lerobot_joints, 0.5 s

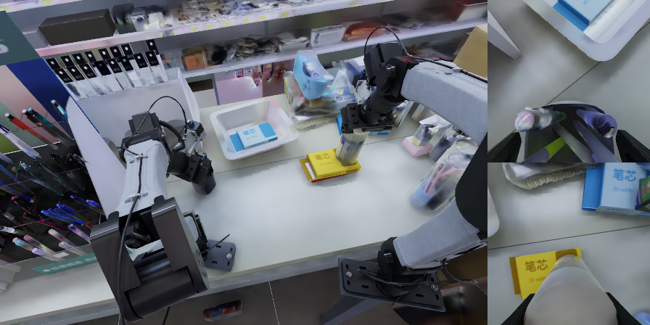R joints 12 86 71 -52 0 0, 341 -158 159, 39 9 -91, 21 -98 0, 64. L joints 31 50 34 -50 25 44, 204 270 106, 53 -17 -83, -31 -95 0, 91. Camera -180 19 630, 61 18 -77, 17 -98 -9
{"right_j1.pos": 12.1, "right_j2.pos": 85.6, "right_j3.pos": 71.2, "right_j4.pos": -51.9, "right_j5.pos": -0.1, "right_j6.pos": 0.0, "right_grip.pos": 70, "left_j1.pos": 31.2, "left_j2.pos": 50.0, "left_j3.pos": 34.1, "left_j4.pos": -50.0, "left_j5.pos": 25.2, "left_j6.pos": 43.5, "left_grip.pos": 99}

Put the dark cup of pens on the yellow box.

{"right_j1.pos": 12.1, "right_j2.pos": 85.0, "right_j3.pos": 70.9, "right_j4.pos": -51.6, "right_j5.pos": -0.1, "right_j6.pos": 0.0, "right_grip.pos": 100, "left_j1.pos": 31.2, "left_j2.pos": 50.1, "left_j3.pos": 34.1, "left_j4.pos": -49.9, "left_j5.pos": 25.2, "left_j6.pos": 43.5, "left_grip.pos": 56}
